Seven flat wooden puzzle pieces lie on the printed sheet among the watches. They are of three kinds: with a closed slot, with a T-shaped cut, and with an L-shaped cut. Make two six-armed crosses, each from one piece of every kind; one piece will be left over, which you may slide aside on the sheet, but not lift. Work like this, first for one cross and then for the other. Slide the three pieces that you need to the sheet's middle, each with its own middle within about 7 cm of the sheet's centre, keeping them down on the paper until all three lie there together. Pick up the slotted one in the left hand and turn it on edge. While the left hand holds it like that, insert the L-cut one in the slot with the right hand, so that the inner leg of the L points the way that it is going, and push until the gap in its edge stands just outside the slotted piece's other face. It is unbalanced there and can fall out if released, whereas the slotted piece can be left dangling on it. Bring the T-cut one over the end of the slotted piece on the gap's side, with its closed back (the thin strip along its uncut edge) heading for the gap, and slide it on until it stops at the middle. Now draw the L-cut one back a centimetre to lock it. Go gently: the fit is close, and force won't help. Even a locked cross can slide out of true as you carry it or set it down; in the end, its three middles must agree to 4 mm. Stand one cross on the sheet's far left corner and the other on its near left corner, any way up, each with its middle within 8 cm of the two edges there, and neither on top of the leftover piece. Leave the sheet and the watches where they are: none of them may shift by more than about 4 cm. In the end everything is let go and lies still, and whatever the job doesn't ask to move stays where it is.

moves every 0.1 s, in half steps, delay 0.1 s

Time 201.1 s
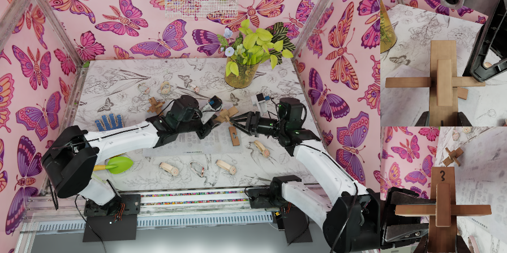C561 R539662344411531534539591517027 L528663345580547537543498410027

R500508496 L496506502
R500508496 L496504504
R500506498 L498502504
R500504500 L498502504
hold
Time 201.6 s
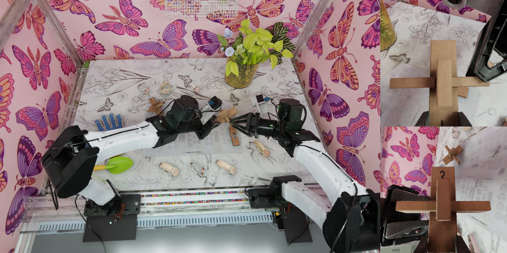C561 R539663343411531533538591516027 L528664345580548537543498410027

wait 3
R502502498 L500498502496498504490
R504502496 L500496502495498507490
R504500496 L500496502495498507490
L502496502496500504490
hold
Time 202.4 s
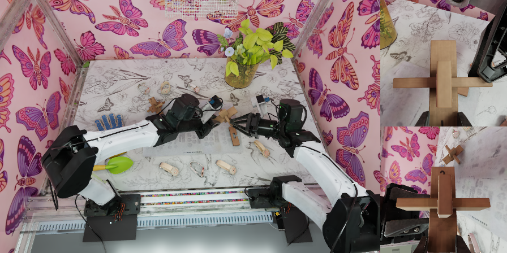C561 R539663342411531533538591517027 L528664345578550537544498410027

R502504498
R502504498
R502504500
R502504500
hold
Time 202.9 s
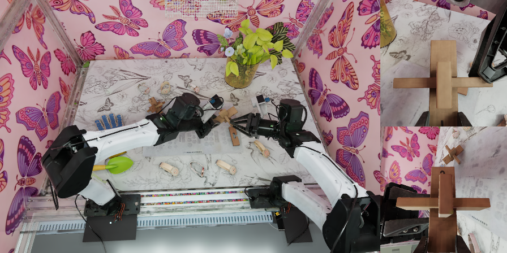C561 R539663342411531533538591517027 L528663345578551536543498410027

hold
hold
hold
hold
R500500500500500500514
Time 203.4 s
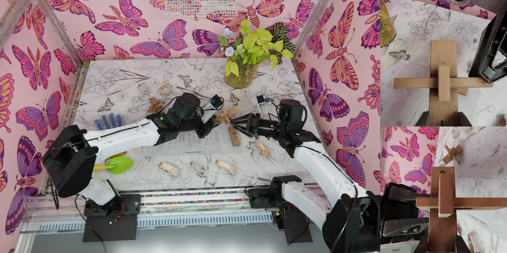C561 R539663342411531533538591516027 L528664345578552536543497410027

R500500500500500500514
R500502500500500500511
R503508506 L508480495503502492490
R505512510496506496500 L513466493505506488490
R505512510496506496500 L516464495505506488490
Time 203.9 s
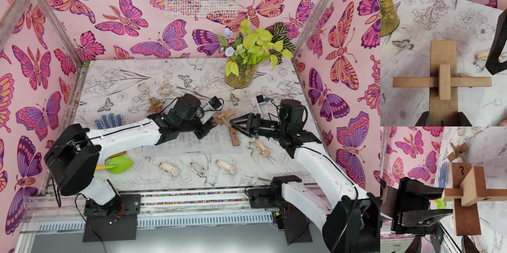C561 R539661341410529531536591519040 L526668346573557537547498412027

R514512495496506496500 L516466495505506488490
R520510478496506496500 L514468495505506488490
R527510462496504496500 L510472495505504490490
R528510449494502497500 L506478495503502494490
R516514458492498499500 L502490498
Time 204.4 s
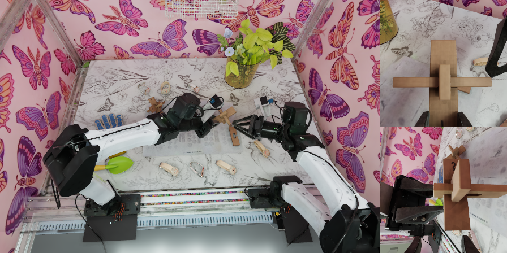C561 R542661339411530535538590520040 L527664346577552537545498411027

R505518469488496499500
R498518480488496501500 L495484510
R499514486490498501500 L488462521
R499512488492498501500 L476448526
R499510490492498501500 L464442529498498504490
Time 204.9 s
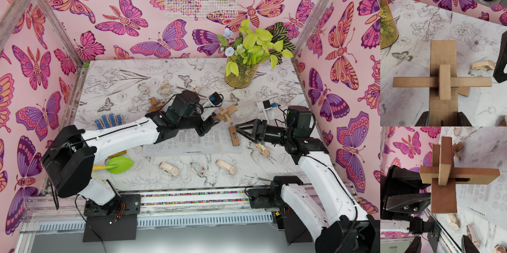C561 R543661336411531534539590520040 L527662347578551537544497410027

R499508490494498501500 L437470512495498510490
R499504494 L419498495493498517490
R500502496 L435516488491498517490
L430536480490498519490
L423552475488498521490
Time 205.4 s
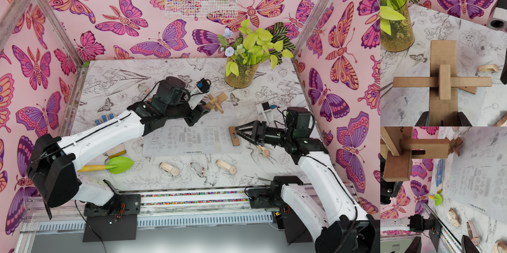C561 R543663334411532532538591517040 L518651351576550540548497412027

L419558475488498521490
R509504511505502488506 L414550475488496521490
R516508521508502475506 L414544475490496519490
R521508528509502471500 L419546475488498519490
R525506536513504463500 L415550473488498521490
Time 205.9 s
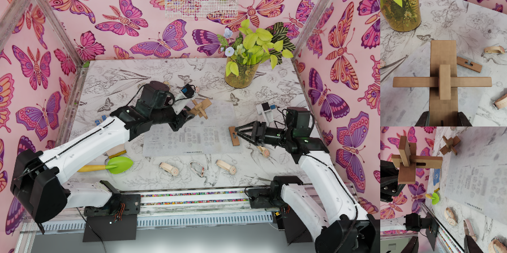C561 R543663335412535532542589519045 L502656348571558541552497415027

R529512538512504459500 L413552472486498521490
R527514534513504461500 L419552471486498521490
R529512534514504459500 L417552467486498521490
R529514536514504457500 L415550465486500521490
R529512534512504459500 L419550467484500520490
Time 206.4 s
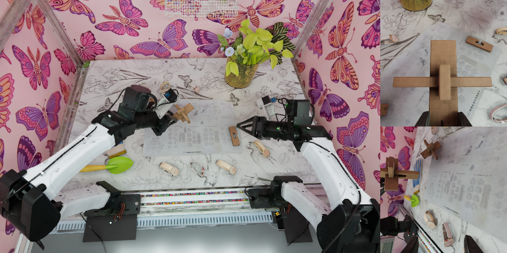C561 R548666340421551535560577522045 L487660345564564543557499418027

R527512536512504457500 L417552465484500520490
R529514536512504455500 L418554461482500520490
R527512534512504459500 L424552461481502518490
R531510537512504457500 L422550459481502518490
R532510539512504455500 L420550457481502518490
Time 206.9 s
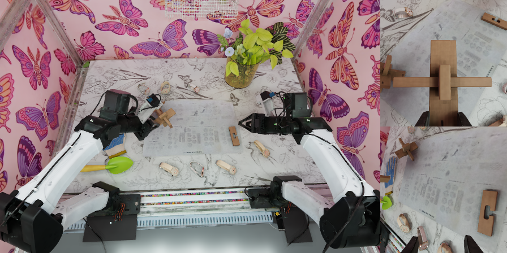C561 R552669345435565539576560526045 L471664343556570544562500421027

R529506538512504459500 L426550456481502516490
R532506539514504455500 L426554454481504516490
R536508541514506453500 L428556452479506514490
R532504539512506459500 L442552455481506512490
R534504543514506459500 L462560457483508510490
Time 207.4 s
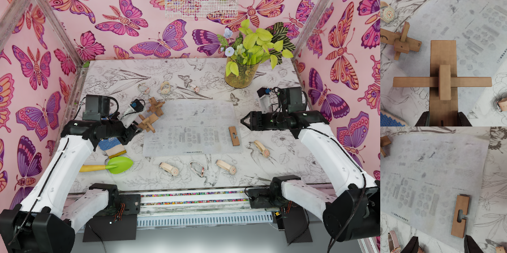C561 R556671350452576543587539529045 L454669340547576544566503425027

R534502543514506459500 L480564460484510505490
R530500544515504461500 L485564465484508503490
R526494542517504464500 L490554475488506501490
R524490540515506471500 L499544484492506501490
R519486538516506475500 L503540488492506499490
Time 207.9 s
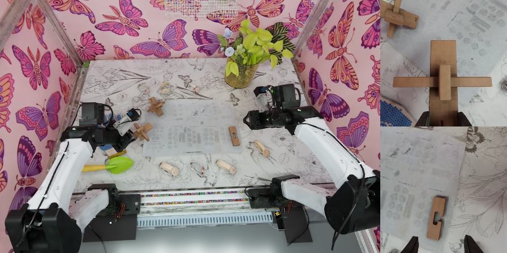C561 R561675353469583545593518530045 L449678336544580540565502424027

R517484537514506479500 L503536488492506499490
R513484535514504481500 L503534488492504499490
R511484535515504483500 L503534486492504499490
R511484535515504483500 L503536486490504497490
R509482533513504485500 L503534486490504497490
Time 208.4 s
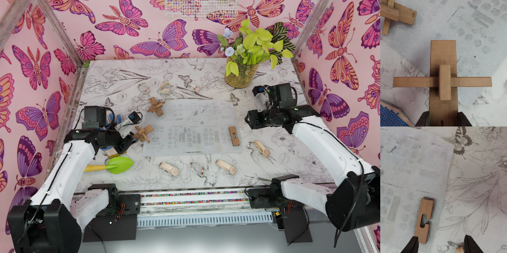C561 R563676356478585548595507531045 L449682337544580541564503424027

R507480530513504489500 L503528486490504497490
R504480528511504493500 L503520484490504499490
R502480526512502495500 L503516484492504499490
R500480524510502495500 L502518482490502499490
R500480524510504495500 L502516482490502499490
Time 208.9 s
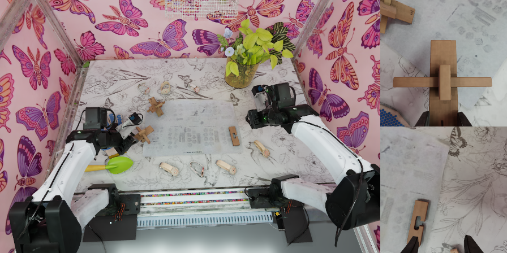C561 R564676357481585549595503531045 L450684337545580540564503423027

R500482520508502497500 L503514486492502499490
R501488514506502499500 L501508490494502499490
R503496506 L501504492
L499502494
hold
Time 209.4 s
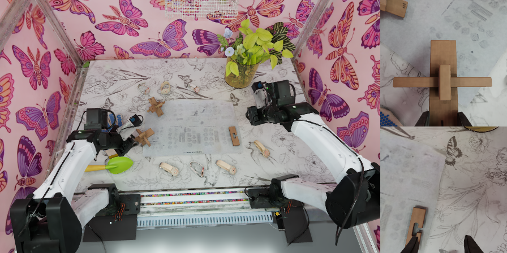C561 R564673360483583553595500530045 L450686335546581537563500422027

hold
hold
L500508502
L500516502
L500516502
L498518504
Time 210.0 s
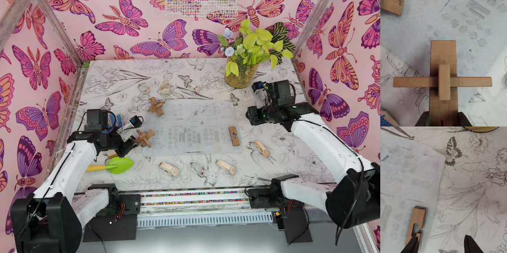C561 R564673360483583553595500530045 L450688334546581536563498422027

L499516506
L499516506
L499516508
L497516508
L497518510
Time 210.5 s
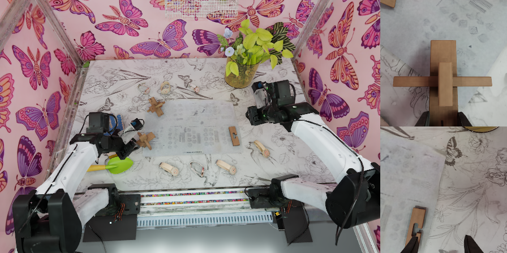C561 R564673360483583553595500530045 L450691333547581535563497422027

L497512510
L497506508
L496506504
L496506502
L496506502
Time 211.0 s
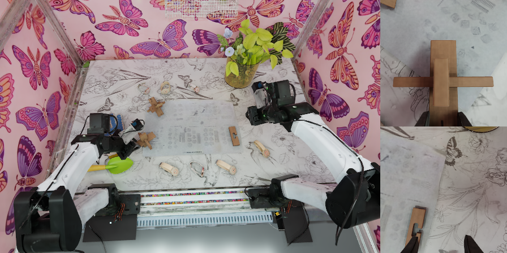C561 R564673360483583553595500530045 L450692334547580536563498422027

L496506502
L496504502
L496504500
L496504500
L496504498
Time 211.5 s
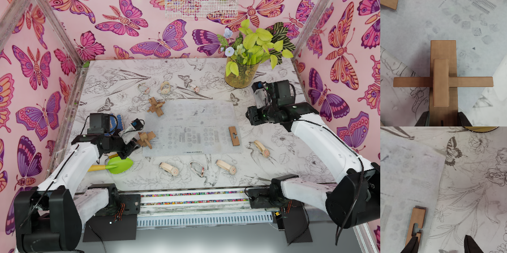C561 R564673360483583553595500530045 L450692335547580537562499422027

L496504498
L496504498
L496504498
L498504498
L498504498
L498504498
L498504498
L498504498
L498504498
L504500498499498516490
L512496497501498532490
L514494497502496546490
L510494495500492548490
L506494495498488548490
L504490496498486548490
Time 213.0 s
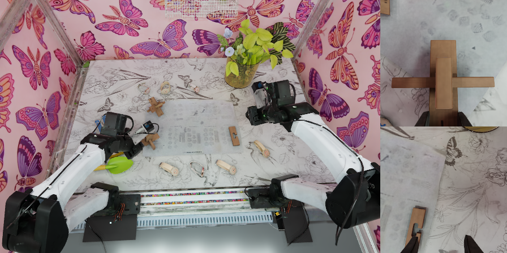C561 R564673360483583553595500530045 L455692335529587539557517420027

L504490496500486548490
L504488498502486548490
L504492498502486548490
L501496492500486550490
L493500491499486534490
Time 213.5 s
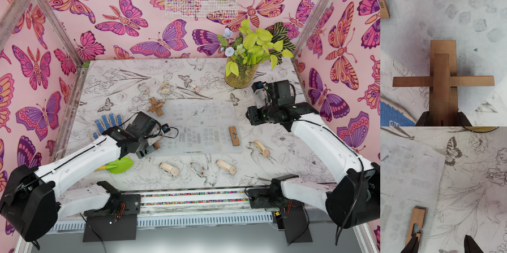C561 R564673360483583553595500530045 L460690335501591542549537421027

L491502489499486532490
L491504487499488530490
L497502488497492532490
L499502486497492532490
L501502486495492531490
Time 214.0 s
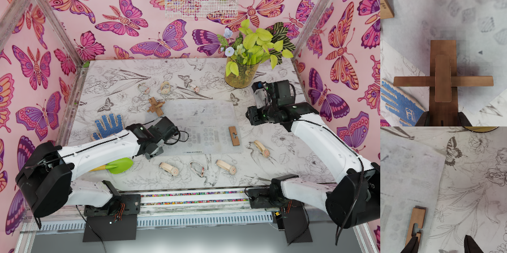C561 R564673360483583553595500530045 L462690336482587546541550424027

L501502486495492531490
L499500486496492520490
L493498487495492510490
L493498487494494503490
L493498487492496501490
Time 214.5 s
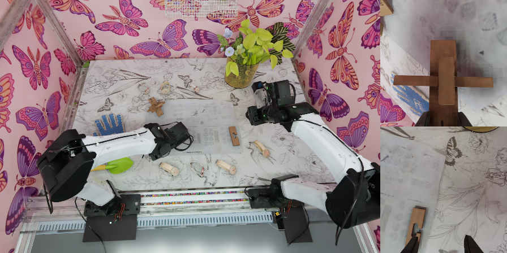C561 R564673360483583553595500530045 L464691336466581547534557425027

L497498488492496501490
L497498488492496501490
L499500490494498499490
L501500492
L503500494
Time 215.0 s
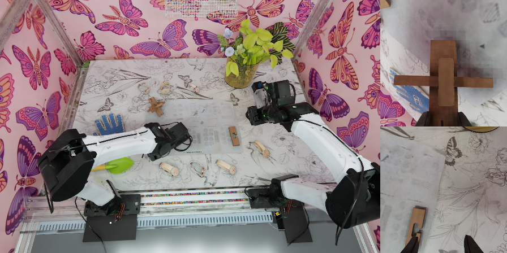C561 R564673360483583553595500530045 L463691335464581546534557425027

L504500496
L504500496
hold
hold
hold
hold
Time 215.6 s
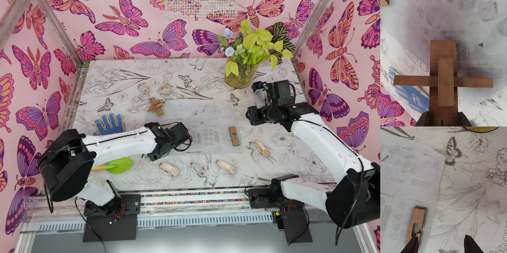C561 R564673360483583553595500530045 L462691334464582545535556425027

hold
hold
hold
L502500502500500500519
L500500502500500500519
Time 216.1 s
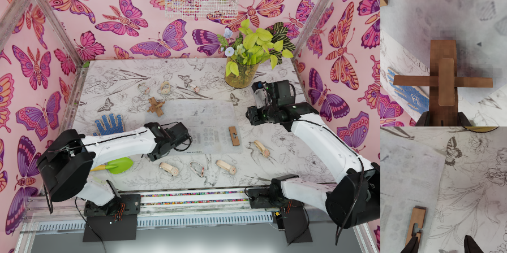C561 R564673360483583553595500530045 L463691334465583544535555424029

L500500504502500500515
L501496508
L501496508
L501496508
L506478499
L515460489
L520440480
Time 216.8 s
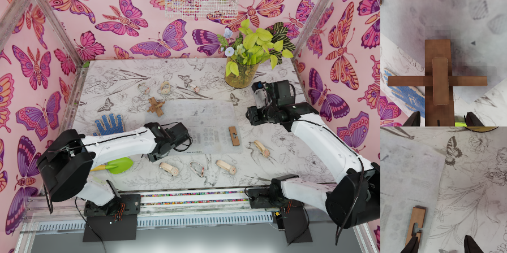C561 R564674360483583553595500530045 L463691333465584542535554423045

L520426478
L505404484502494502500
L493386487500494504500
L487414489500494504500
L481450488501496506500
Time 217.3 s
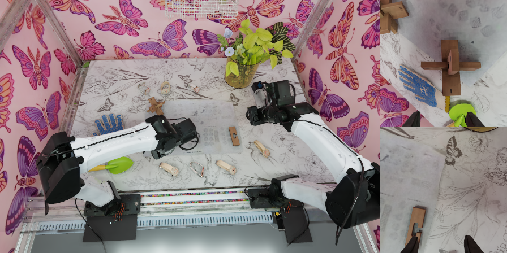C561 R564674360483583553595500530045 L469677331467583544535554424045

L477484486499496508500
L483494491499496506500
L490494495
L494494497
L496494498
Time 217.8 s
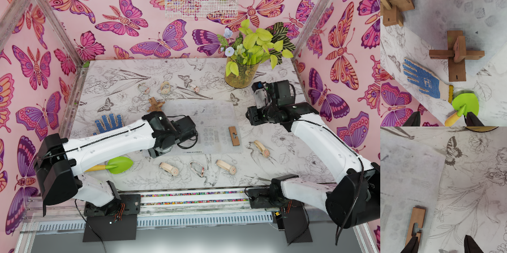C561 R564674360483583553595500530045 L467672330465583543535554424045

L498496500
L500496502
L502496502
hold
hold
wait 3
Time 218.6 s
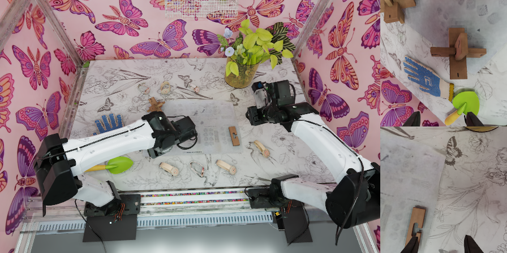C561 R564674360483583553595500530045 L466671330464583543536555424045

hold
hold
hold
hold
hold
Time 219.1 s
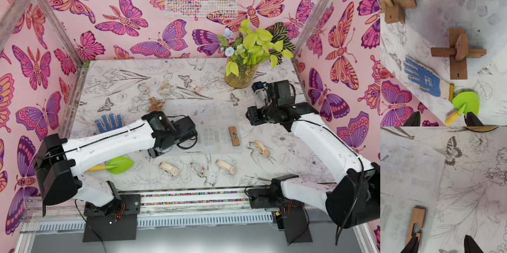C561 R564674360483583553595500530045 L467671330465583544536555425045

hold
hold
hold
hold
hold
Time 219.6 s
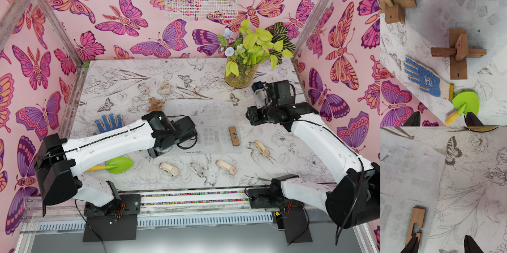C561 R564674360483583553595500530045 L467671330465583544536555425045

hold
hold
hold
hold
hold
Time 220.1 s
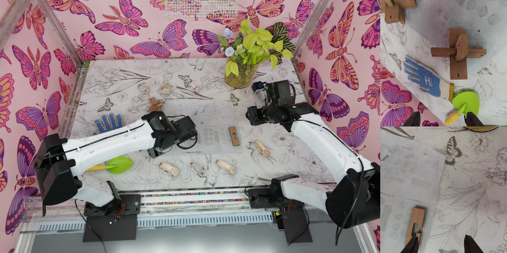C561 R564674360483583553595500530045 L467671330465583544536555425045

done
